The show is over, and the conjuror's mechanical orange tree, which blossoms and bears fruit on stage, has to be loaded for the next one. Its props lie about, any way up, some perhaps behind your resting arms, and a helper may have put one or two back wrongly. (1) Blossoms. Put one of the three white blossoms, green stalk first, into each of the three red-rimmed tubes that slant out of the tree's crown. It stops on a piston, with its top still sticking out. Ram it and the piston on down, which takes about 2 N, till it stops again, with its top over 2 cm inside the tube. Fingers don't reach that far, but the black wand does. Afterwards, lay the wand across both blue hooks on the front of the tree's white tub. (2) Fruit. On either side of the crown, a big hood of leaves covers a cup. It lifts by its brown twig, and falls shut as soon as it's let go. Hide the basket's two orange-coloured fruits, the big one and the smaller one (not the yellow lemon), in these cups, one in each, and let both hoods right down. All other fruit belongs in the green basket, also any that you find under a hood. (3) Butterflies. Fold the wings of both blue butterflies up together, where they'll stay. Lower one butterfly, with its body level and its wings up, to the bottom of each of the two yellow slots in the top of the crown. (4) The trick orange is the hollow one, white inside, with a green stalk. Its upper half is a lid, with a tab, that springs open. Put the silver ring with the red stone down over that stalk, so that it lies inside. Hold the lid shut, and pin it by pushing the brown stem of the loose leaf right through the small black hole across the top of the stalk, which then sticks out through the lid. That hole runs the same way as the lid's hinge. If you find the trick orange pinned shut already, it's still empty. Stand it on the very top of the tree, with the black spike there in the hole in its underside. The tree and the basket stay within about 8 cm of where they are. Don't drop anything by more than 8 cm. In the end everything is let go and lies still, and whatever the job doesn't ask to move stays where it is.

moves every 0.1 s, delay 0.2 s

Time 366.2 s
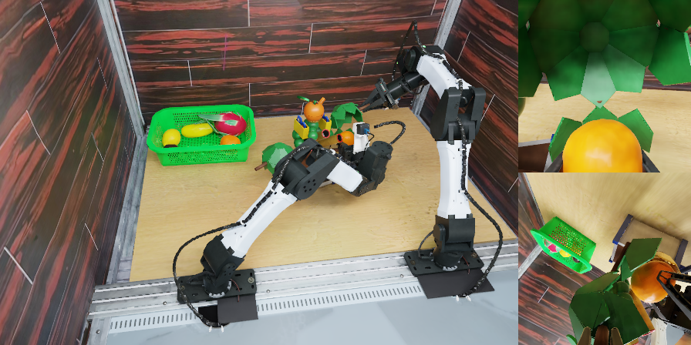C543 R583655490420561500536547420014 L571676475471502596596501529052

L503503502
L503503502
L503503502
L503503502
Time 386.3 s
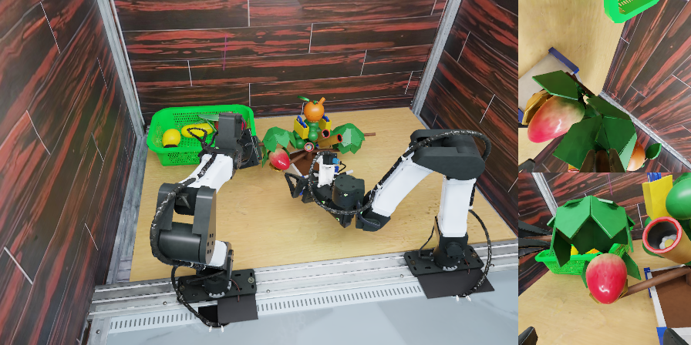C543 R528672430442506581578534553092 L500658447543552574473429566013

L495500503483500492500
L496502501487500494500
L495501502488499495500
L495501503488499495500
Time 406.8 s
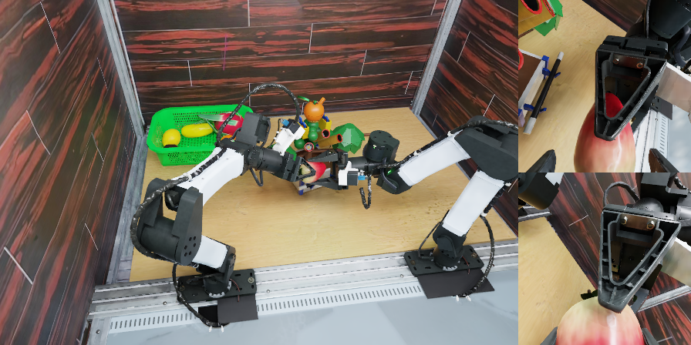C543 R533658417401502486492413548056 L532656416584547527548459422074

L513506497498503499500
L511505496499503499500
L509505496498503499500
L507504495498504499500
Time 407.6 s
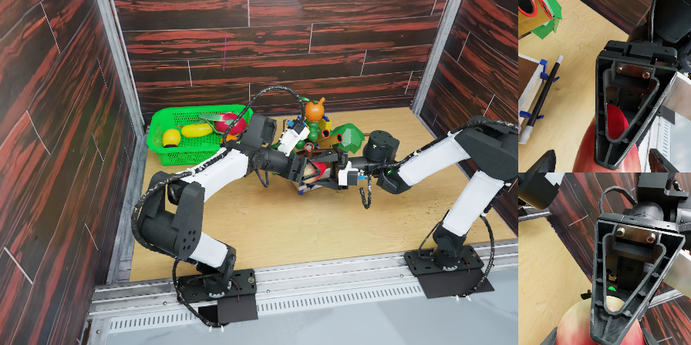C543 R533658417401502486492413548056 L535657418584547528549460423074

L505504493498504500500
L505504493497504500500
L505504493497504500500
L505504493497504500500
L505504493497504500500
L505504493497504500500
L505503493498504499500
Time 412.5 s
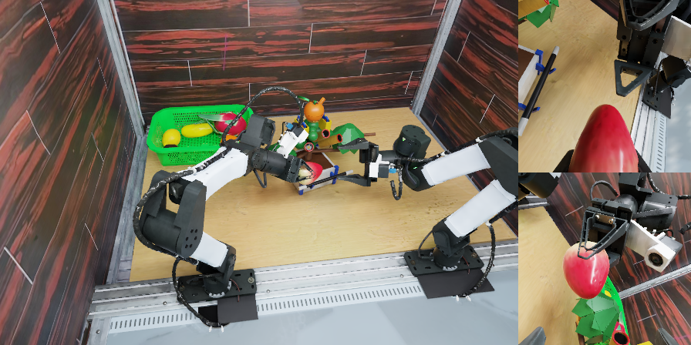C543 R553656423400501491495412547080 L530658418582550528552457426044

R503508489497496498500 L463495511497488509490
R503508489497496498500 L455493515497486510490
R503508490497496498500 L466494510498489508490
R503508490497496498500 L467498510498490508490
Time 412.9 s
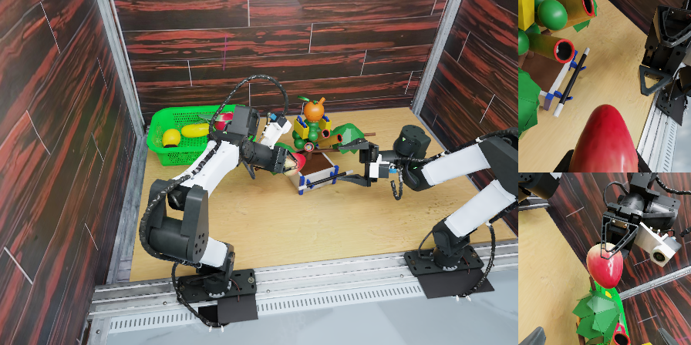C543 R553656423400501491495412547080 L520654423575555537563459434044

R503508490497496498500 L465502513496489509490
R502508489497496498500 L458500520496487510490
R502508490497496498500 L467500517497489509490
R502507491498497499500 L468504516497490509490
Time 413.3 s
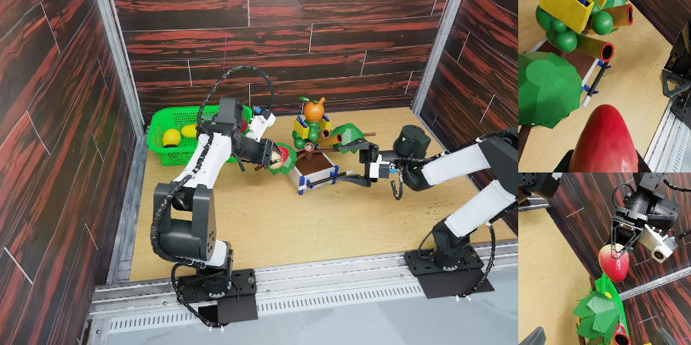C543 R553656423401501490494412547080 L509652428566560544573461443044

R502505492498497499500 L466505518496489509490
R502505493498498499500 L460505526496487509490
R502504493 L468504521497490508490
R502504494 L469505520498490508490
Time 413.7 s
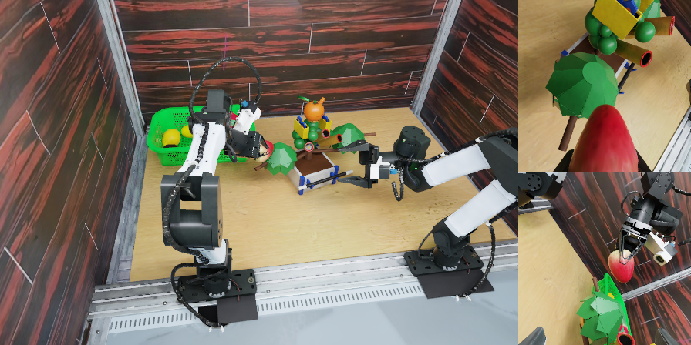C543 R554657422401501489494413548080 L500652434557566549581465453044

R502504494 L467504522497489509490
R502504494 L460503528497487509490
R502504494 L467503522498489508490
R502504494 L467505521497489508490
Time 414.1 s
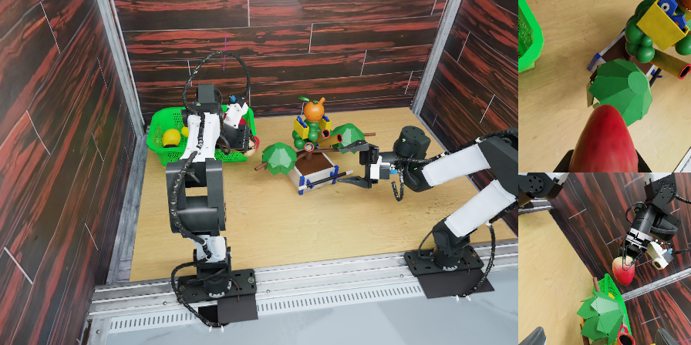C543 R554657422401501489494413548080 L491653441548570553587469462043

R502504493 L466504522497488509490
R502504493 L459503529497486509490
R501503494 L466504522497488508490
R501502495 L466505522497488508490
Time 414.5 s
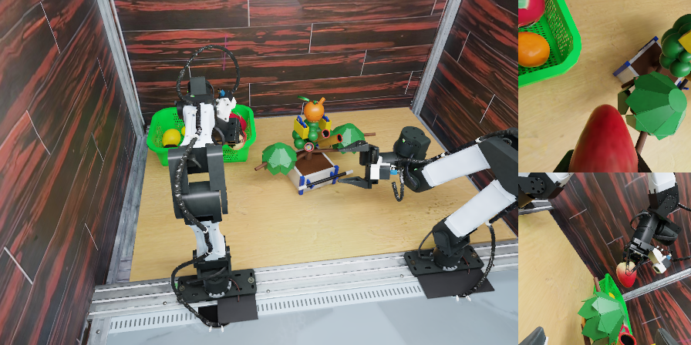C543 R554658422401502489493413549080 L482654449538574556592474472043

R501502495 L465504524497487508490
R501502495 L459504530497485508490
R501502496 L465504523497487507490
R501502496 L466505524497487507490
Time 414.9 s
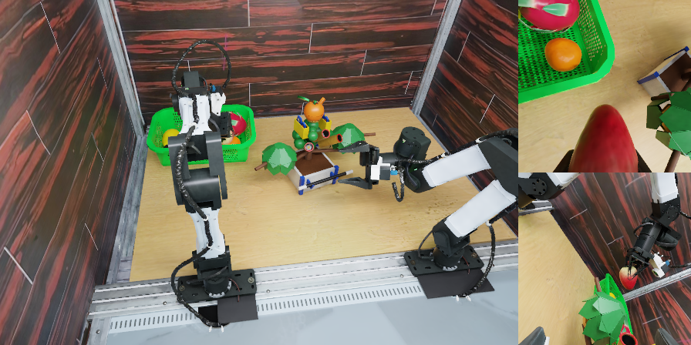C543 R554658422401502489493413549080 L473656456528577557596479481043

R501502496 L466505527498486507490
R501501496 L461506533498485508490
R501501497 L467506525498487507490
R500501497 L467506527499487507490
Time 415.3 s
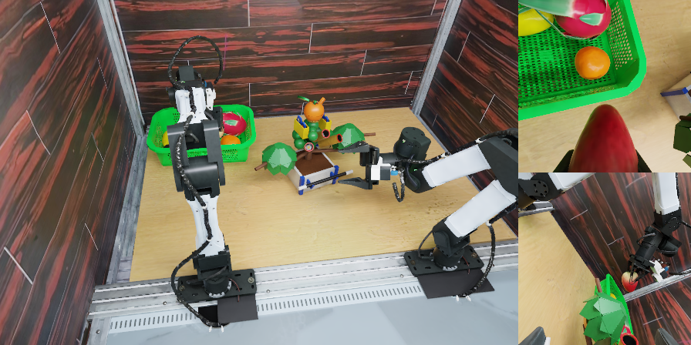C543 R554658421401502489493413549080 L465658464518580557598484491043

R500501497 L466505530499486507490
R500501497 L462506537499485508490
R500501497 L467507528499487507490
R500502497 L467508527499487507490
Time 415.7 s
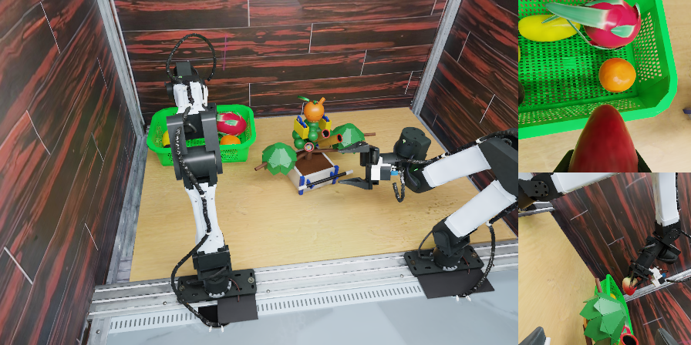C543 R554658421401502489493413549080 L458660474509582556599489500043

R500501497 L466507528499486507490
R500501497 L463506534500485507490
R500501497 L468509526499487506490
R500502497 L471510520498488505490
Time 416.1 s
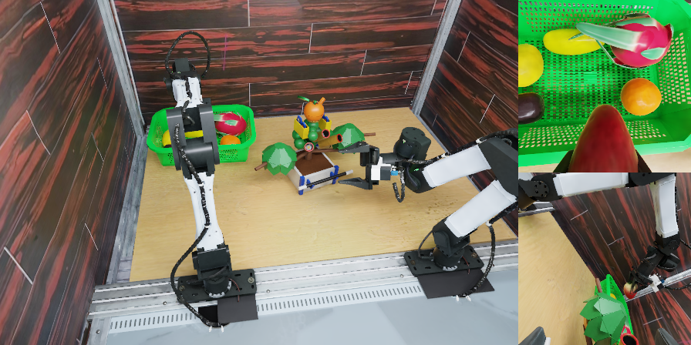C543 R554658421401502489493413549080 L451663484500583556599494509043

R500502497 L473507517498489505490
R500501498 L474504516498489505490
R500501498 L476506511497489505490
R500501498 L479507507497490504490
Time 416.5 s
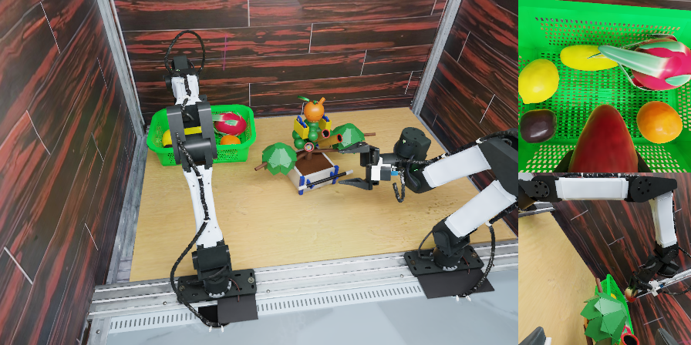C543 R554658421401502488493413549080 L446665491494583556599497515043

R500501498 L481508504497491503490
L482507504497492503490
R500501498 L483506504497493503490
L482506504497493503490
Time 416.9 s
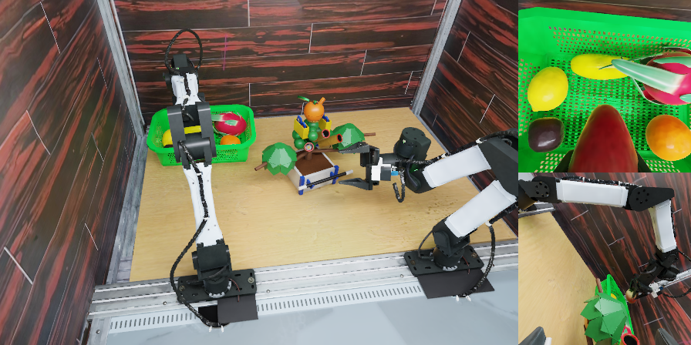C543 R554658421401502488493413549080 L443666494490583555598499519043

L482506503497492503490
L484506500497493503490
L486506498497493502490
L487505496497494502490
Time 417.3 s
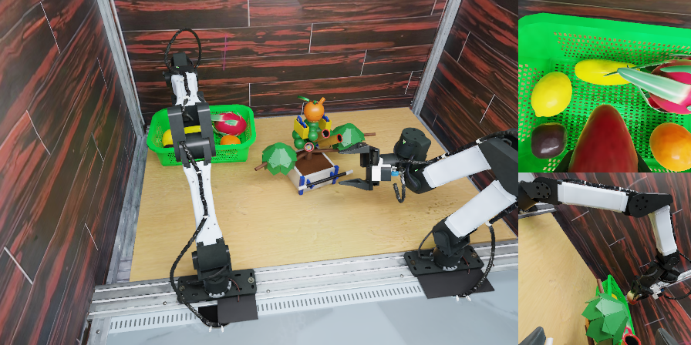C543 R554658421401502488492413549080 L442666497488583554598501521043

L487504497498494502490
L488504497498495502490
L488504497498495502490
L488504497498495502490
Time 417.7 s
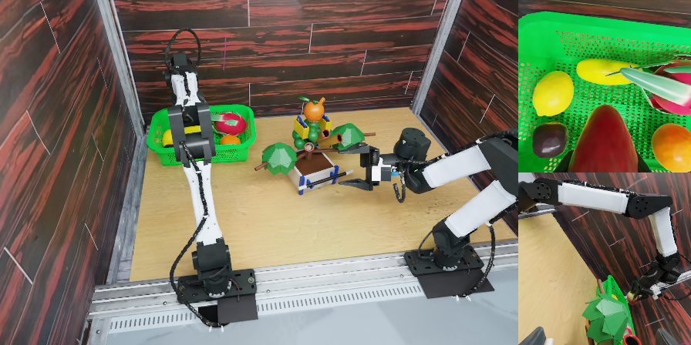C543 R554658420401502488492413549080 L442666497487583554598501522043

L488504497498495502490
L488504498498495502490
L490504498498496502490
L493503499499497501490
L496502499
L497501499
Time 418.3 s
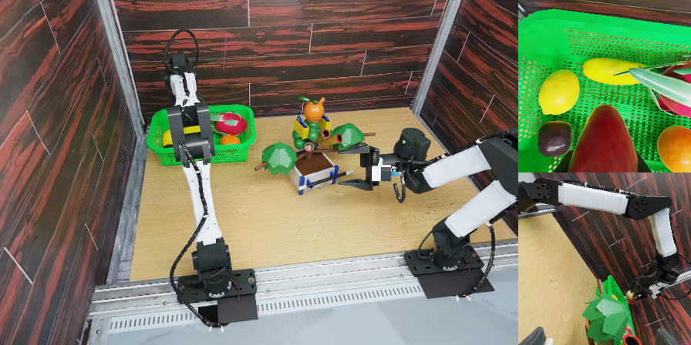C543 R554658420401502488492413549080 L439667496485584552597502524043

L497501499
L497501499
L497501499
L497501499
L497501499
L497501499
L498501499
hold
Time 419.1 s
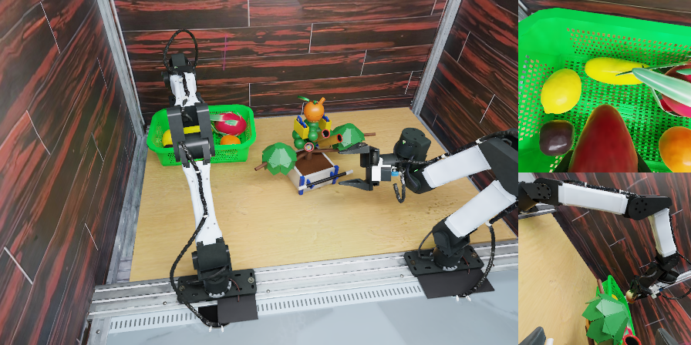C543 R554658420401502488492413549080 L439667496484584552597503526043

hold
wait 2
L500515503
L500529505
L499542508
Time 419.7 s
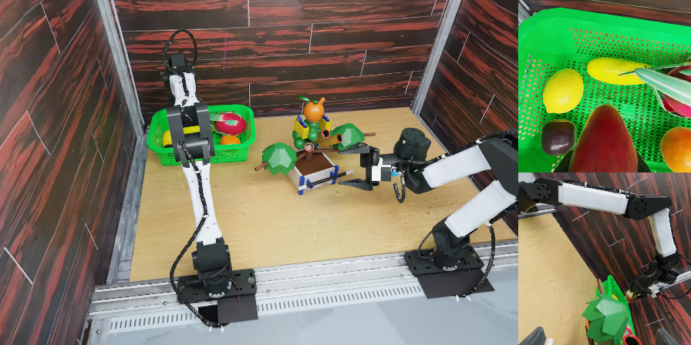C543 R554658420401502488492413549080 L438668496484584552597503526043

L498543512
L497540517504500501490
L496536517505500501490
L497525515505500501490
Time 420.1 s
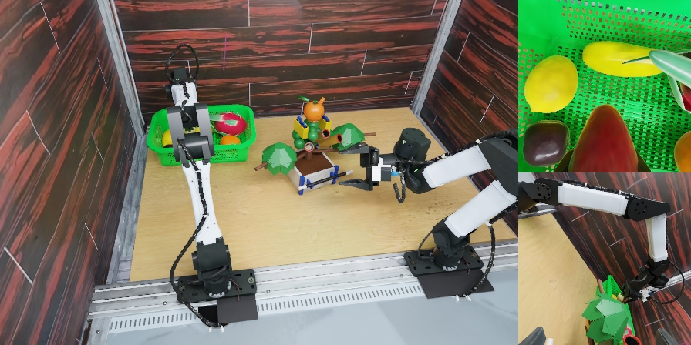C543 R554658420401502488492413549080 L438682496485586548597503526043

L498520514505500501490
L498516513505500501490
L499514511504500501490
L499515509
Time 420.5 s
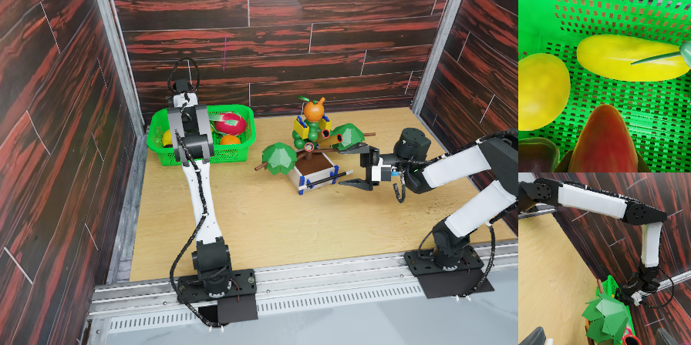C543 R554658420401502488492413549080 L437690499484585550596503526043

L500515507
L500514506
L500511505
L500510505
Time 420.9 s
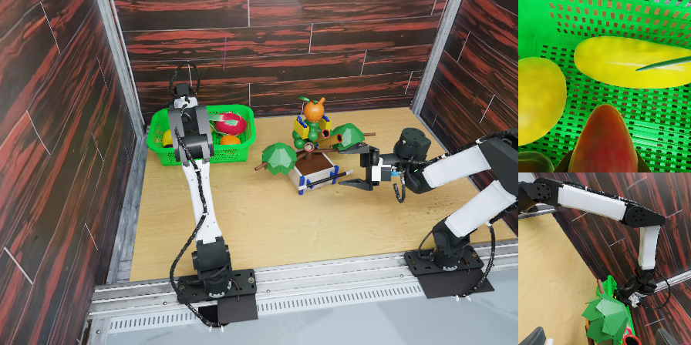C543 R554658420401502488492413549080 L437694500484585551596503526043

L500510505
L501512505
L501513504
L501512503
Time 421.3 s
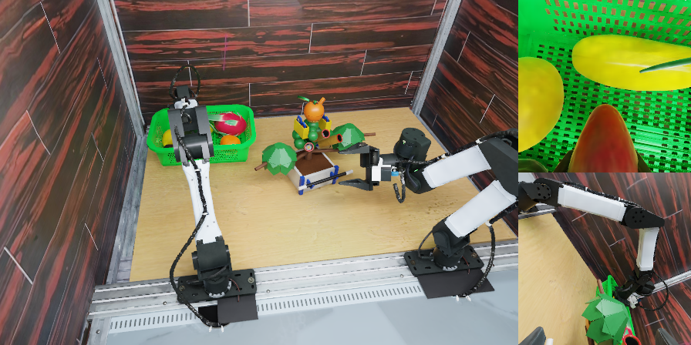C543 R554658420401502488492413549080 L437696501484584551596503526043

L501508503
L501505503
L501504503
L501504503
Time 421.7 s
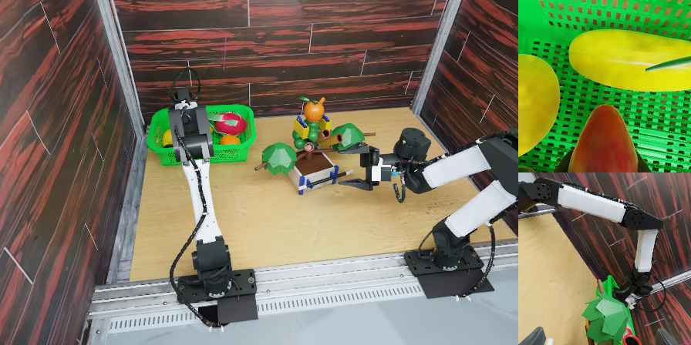C543 R554658420401502488492413549080 L437698501484584551596503527043

L501504502
L501504502
L501504502
L501504502
L501504502
L501504502
L501504502
L502504501
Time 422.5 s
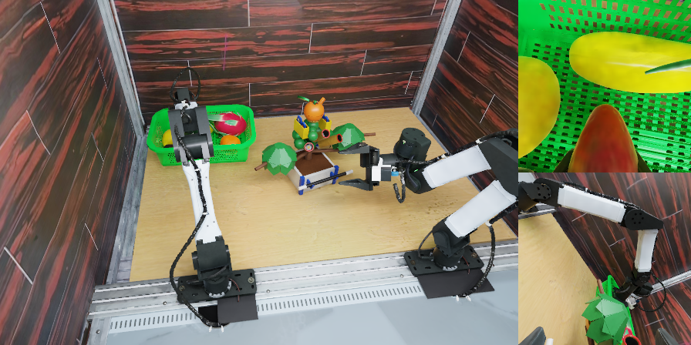C543 R554658420401502488492413549080 L437698501484584552596503527043

L501502501
hold
hold
hold
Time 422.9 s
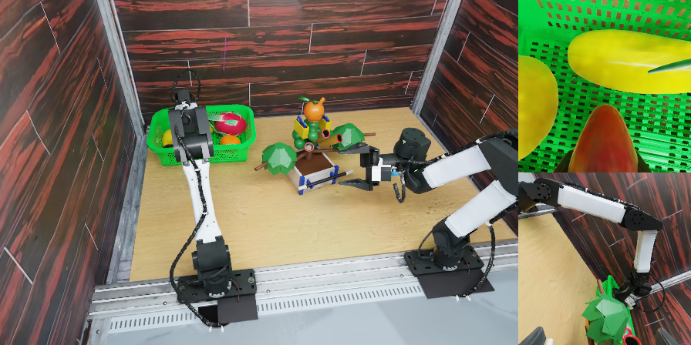C543 R554658420401502488492413549080 L437699501483584552596503527043

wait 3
L501501500
L501503500
L501502500500500500523
L501502500500500500523
L500502499499500500516
L500502499
L500502499
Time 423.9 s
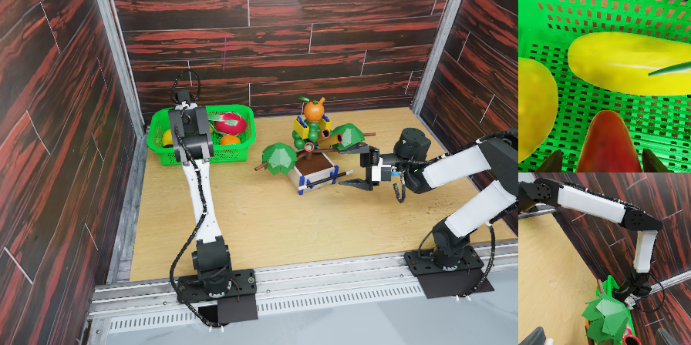C543 R554658420401502488492413549080 L436700502483584552596503527065

hold
L501488495
L503477491
L504467487
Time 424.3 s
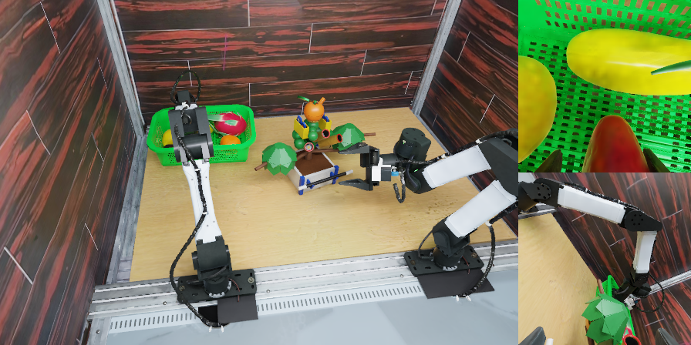C543 R554658420401502488492413549080 L436700502483584552596503527065

L505456483
L514445480500503498526
L523439478499505496526
L532444476497508493514
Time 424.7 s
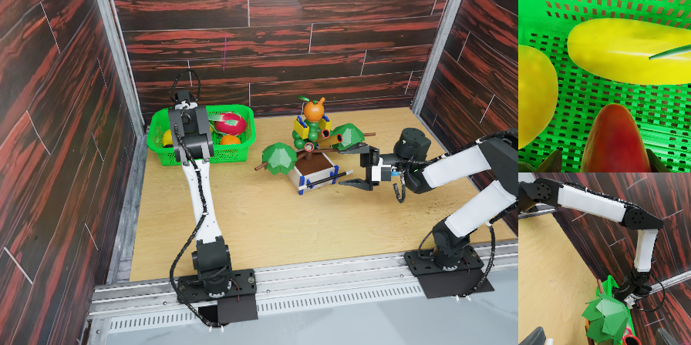C543 R554658420401502488492413549080 L437696498484585550596503527077

L541452475494511491500
L542459478494512491500
L543459477494512490500
L541457475495512490500
